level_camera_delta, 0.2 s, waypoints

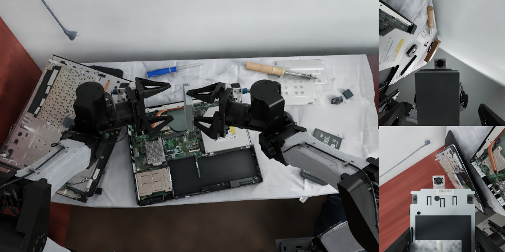R 8 782 353, -93 23 28, 4 84 -53, 74. L -54 784 364, 92 17 34, -2 -86 51, 93. Camera 969, 0 93 36, 100 0 0

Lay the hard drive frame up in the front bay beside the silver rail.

R512510490501501491459 L447506472506493528501
